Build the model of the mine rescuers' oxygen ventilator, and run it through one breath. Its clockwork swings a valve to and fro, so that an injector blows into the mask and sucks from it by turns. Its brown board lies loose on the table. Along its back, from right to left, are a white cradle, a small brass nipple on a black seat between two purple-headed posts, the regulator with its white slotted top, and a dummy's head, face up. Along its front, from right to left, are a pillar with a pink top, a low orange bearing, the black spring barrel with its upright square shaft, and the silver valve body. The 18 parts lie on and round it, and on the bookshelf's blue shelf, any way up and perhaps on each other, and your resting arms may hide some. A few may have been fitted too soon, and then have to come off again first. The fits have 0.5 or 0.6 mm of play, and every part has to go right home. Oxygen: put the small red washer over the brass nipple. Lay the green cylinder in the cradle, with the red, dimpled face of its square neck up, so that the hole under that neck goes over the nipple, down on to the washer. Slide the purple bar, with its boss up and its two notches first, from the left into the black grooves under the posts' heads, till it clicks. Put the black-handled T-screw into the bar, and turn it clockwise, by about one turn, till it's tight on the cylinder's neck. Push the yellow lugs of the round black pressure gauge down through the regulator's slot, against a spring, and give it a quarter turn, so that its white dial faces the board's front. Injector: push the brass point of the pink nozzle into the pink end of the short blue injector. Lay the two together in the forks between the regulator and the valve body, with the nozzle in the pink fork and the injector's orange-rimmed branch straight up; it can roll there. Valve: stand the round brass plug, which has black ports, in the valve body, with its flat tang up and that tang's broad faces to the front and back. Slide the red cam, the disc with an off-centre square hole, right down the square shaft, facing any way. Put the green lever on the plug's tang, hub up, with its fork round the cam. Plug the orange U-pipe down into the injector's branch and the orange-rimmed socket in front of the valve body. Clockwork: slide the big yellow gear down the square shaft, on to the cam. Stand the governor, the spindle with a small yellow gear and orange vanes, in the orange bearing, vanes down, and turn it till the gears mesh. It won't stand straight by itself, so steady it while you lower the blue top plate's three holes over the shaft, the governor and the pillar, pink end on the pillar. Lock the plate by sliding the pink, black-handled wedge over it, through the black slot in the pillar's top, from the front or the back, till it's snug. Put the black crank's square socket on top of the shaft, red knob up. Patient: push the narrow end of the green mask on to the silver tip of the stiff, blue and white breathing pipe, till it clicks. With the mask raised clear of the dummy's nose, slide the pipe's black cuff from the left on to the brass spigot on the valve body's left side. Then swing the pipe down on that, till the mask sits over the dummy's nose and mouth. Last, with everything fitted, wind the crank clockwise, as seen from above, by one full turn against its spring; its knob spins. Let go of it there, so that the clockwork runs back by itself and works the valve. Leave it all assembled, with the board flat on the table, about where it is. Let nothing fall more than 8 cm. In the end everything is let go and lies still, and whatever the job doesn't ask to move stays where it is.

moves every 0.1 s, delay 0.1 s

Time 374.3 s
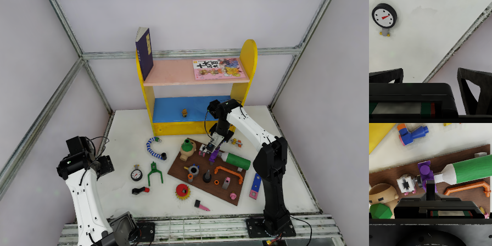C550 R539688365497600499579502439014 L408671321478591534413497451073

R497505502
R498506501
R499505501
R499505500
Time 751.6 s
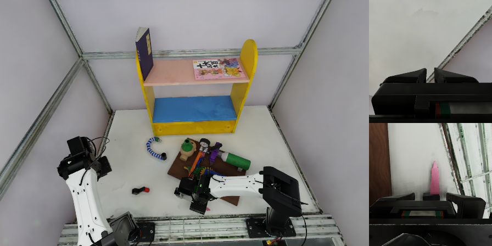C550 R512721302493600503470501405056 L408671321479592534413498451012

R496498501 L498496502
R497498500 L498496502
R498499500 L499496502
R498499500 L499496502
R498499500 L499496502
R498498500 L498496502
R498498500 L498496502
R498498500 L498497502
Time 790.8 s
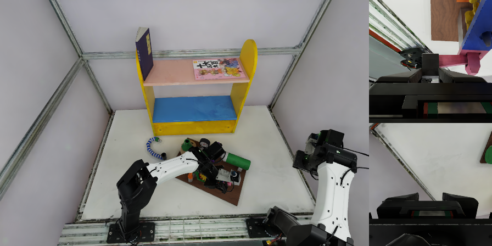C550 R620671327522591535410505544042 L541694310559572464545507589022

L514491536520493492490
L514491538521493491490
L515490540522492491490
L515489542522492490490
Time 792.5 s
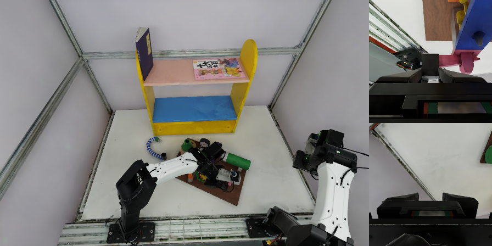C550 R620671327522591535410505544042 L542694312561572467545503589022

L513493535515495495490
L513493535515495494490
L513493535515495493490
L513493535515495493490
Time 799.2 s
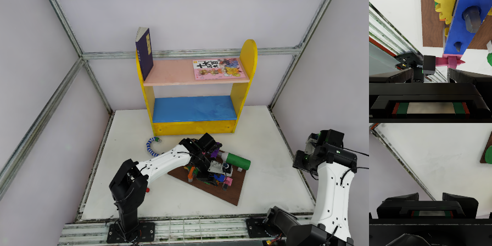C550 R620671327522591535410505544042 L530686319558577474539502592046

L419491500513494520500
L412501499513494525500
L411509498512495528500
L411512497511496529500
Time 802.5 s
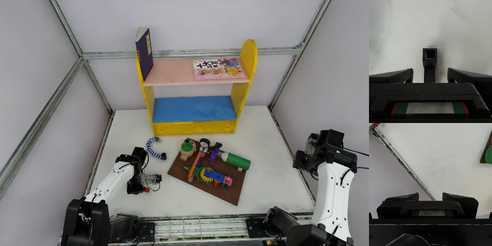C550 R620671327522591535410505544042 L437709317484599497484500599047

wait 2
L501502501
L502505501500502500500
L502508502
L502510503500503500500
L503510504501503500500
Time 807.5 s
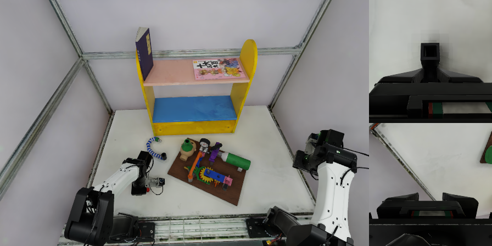C550 R620671327522591535410505544042 L440718317483599497489501599018

L500461500
L500465502
L499478498
L498491493
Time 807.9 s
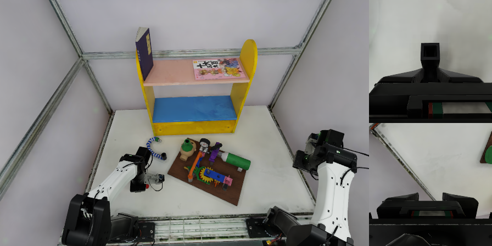C550 R620671327522591535410505544042 L440710319484599500489498599018

L499494495
L499494498
L499494499
L500494500
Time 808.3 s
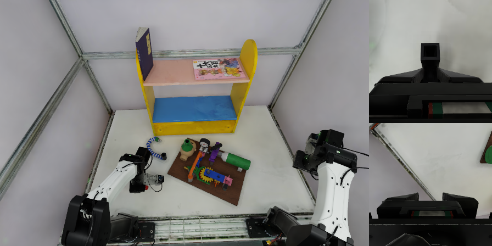C550 R620671327522591535410505544042 L440709317483599497489501599018

L500495501
L500494501
L500494501
L500494501
L500494501
L500495501
L500495502
L500495502
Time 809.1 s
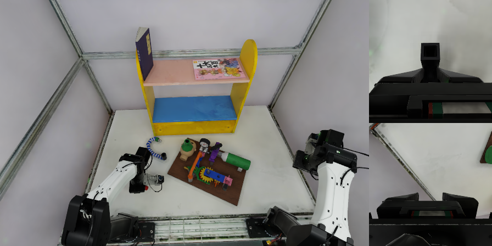C550 R620671327522591535410505544042 L440709317483598497489501599018

L500496502
L500496502
L500496502
L500496502
L501496502
L501496502
L500496503
L500496503
L500496503
L501496503
R493487502502497504512 L507483504502498494490
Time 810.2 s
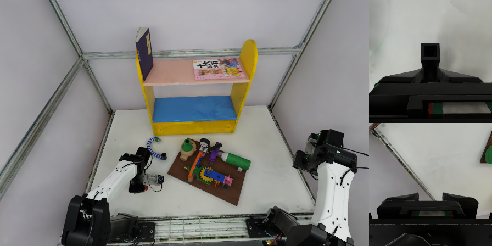C550 R620671327522591535410505544042 L440709317483598496489502599017

R486475505503494507512 L513470506503496489490
R465465512512484515506 L531457511505494474490
R445465515520476522500 L546452512506491463490
R431475514527470525500 L559454512506494454490
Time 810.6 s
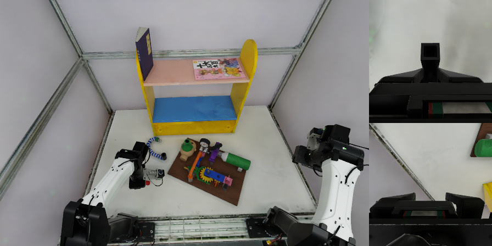C550 R614662331510588546406493535054 L445698322500600503483497599017

R425479514532468524500 L568456512506497449490
R427485514537466520500 L574457514506503446490
R430487517540464517500 L578454519507508445490
R434488518542462513500 L582451524509514445490
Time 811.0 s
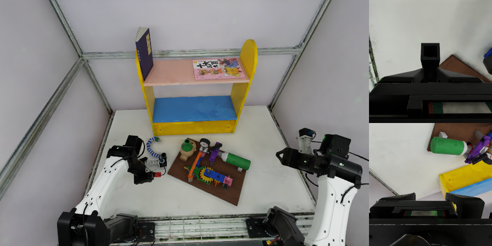C550 R593660333477569569405468501054 L464688324545589506481502598017

R438486517544461509500 L584448528510519445490
R441488514545460506500 L586447529508524448490
R443488510546460503500 L586444528508527451490
R441491505546460501500 L584442528507528460490
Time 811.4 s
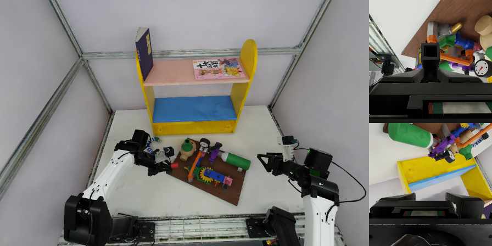C550 R574664336444539574417467455054 L487679332580560497501504600017

R440493501547461500500 L581442526506527468490
R434498497545464503500 L568449521504522477490
R430500496544467506500 L554460515502517485490
R424494500538471510500 L530475506500511490490
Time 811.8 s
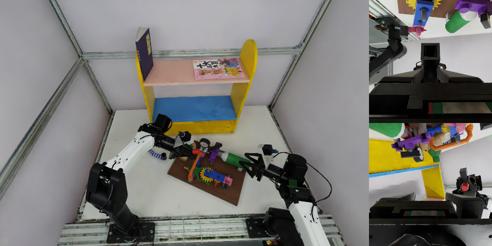C550 R554671335418515555444486419054 L511666341588542478525496597017

R417490505534472514500 L514485501499506493490
R419484509529478513500 L504493497498503495490
R422477511525483513500 L502495498499502496490
R438471510522490512500 L502495499500502495490
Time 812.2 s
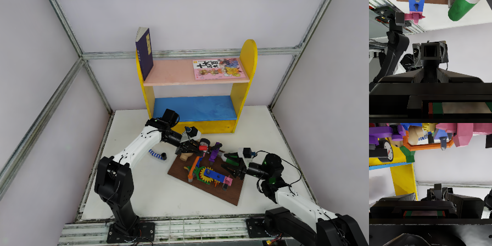C550 R532678336405506530469492405054 L514663341588540475529497596017

R461461512521498511500 L502495499500502495490
R489455513519505511500 L502495499500502495490
R498470509512505508500 L502495499500502495490
R500485505506503504500 L502495499500502495490
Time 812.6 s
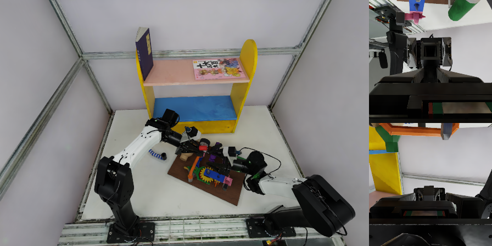C550 R522670338404494527473505404054 L514663341588540475529497596017

R501491504503502503500 L502495500500502496490
R500494503502502502500 L502496500501502496490
R500494503502502502500 L501498501501501497490
R500495503 L501498501
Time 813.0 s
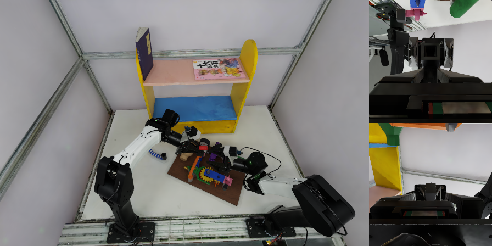C550 R522669338404492527472506404054 L515662340589537474530497596017

R500495503 L501499502
R500496503
R500496502
R500496502
R500496502
R500496502
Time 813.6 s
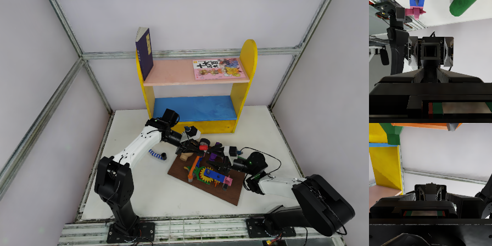C550 R522669339404492528472506404054 L515662341589537474530496595017

R500496502
R500497502
R500497502
R500498501 L499502501
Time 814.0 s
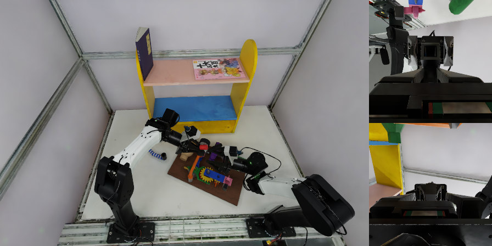C550 R522669339405491529471507405054 L515662341590536473530496595017

L499502500
L500502500
hold
hold
hold
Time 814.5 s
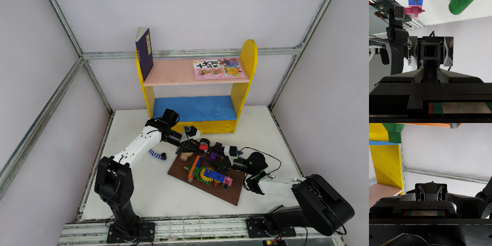C550 R522669339405491529471507405054 L515662341590536474530496595017

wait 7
R497499501
R494499501500500501500
R492499502
R492501503498500501500
R492501504
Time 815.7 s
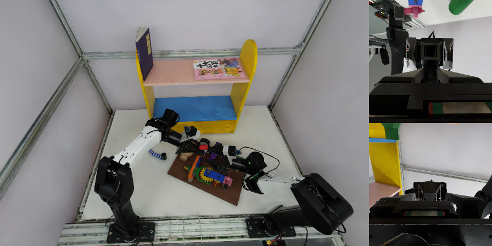C550 R519667339405490528471507404054 L515662341590536474530496595017

R492500504
R492501504499500501500
R495503504
R495504504
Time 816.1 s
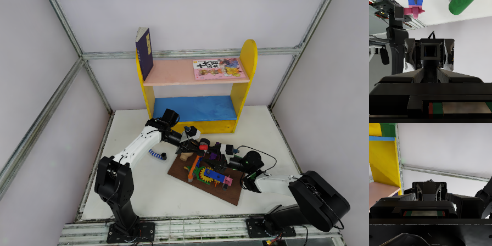C550 R517667340405489527472506404054 L515662341590536474530496595017

R494502503
R492500504
R491502505
R492503505
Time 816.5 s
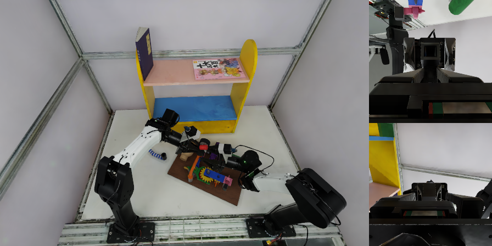C550 R515666340405488527472506404054 L515662341590536474530496595017

R492504504
R494504504
R496505503
R499506503
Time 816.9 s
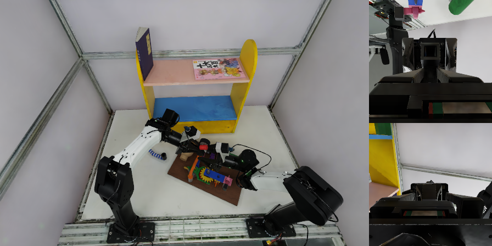C550 R512665341405487527472506404054 L515662341590536474530496595017

R500506502
R500506502
R500506502
R500506502
R500506502
R500506502
R499506502
R499505501
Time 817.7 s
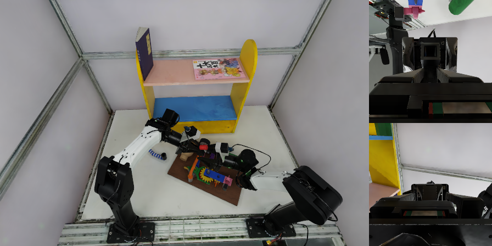C550 R512666341405488528472505404054 L515662341590536474530496595017

R500503500
R500500500
hold
hold
R499500500
